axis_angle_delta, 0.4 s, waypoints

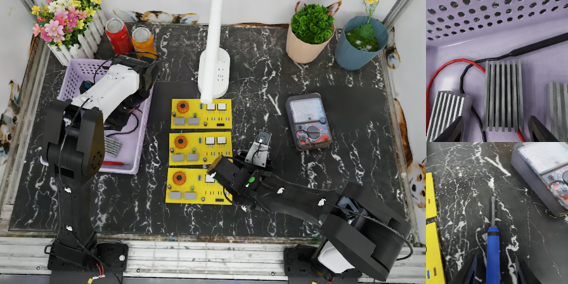R 277 -135 45, 72 -25 -65, -31 -95 3, 42. L 381 296 51, -5 63 -77, 97 -15 -19, 65. Camera -2 -3 895, 35 -1 -94, 2 -100 2

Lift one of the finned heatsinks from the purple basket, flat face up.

right position: 0.2 0.2 -3.5; rotation: 0.56 0.14 0.81 1.7; gripper: 4.1
left position: 0.4 -0.2 -2.5; rotation: -0.57 -0.80 -0.18 4.5; gripper: 6.4
